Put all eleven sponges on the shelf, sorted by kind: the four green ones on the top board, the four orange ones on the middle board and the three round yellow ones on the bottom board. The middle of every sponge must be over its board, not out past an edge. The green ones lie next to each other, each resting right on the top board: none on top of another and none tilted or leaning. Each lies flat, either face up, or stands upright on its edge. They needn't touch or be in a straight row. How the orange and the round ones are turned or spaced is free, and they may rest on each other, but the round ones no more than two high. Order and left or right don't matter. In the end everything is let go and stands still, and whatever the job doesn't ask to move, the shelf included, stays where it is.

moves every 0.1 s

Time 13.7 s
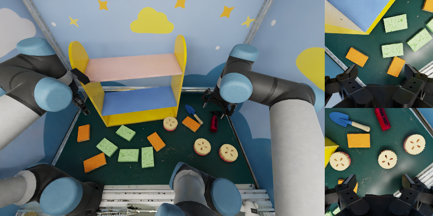C550 R560619348499600498573500431085 L406617349500600502577501436085

R494504497501498499500
R488509494502496499500
R471521485504491497500
R459530479505487496500
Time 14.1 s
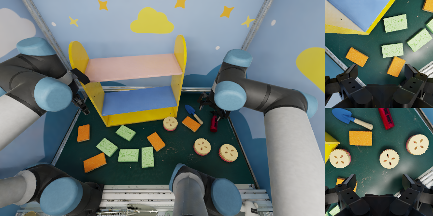C550 R554624345501600502577500436085 L406617349500600502577501436085

R446538472507483495500
R444540471507482495500
R441542469508481495500
R441542469508481496500
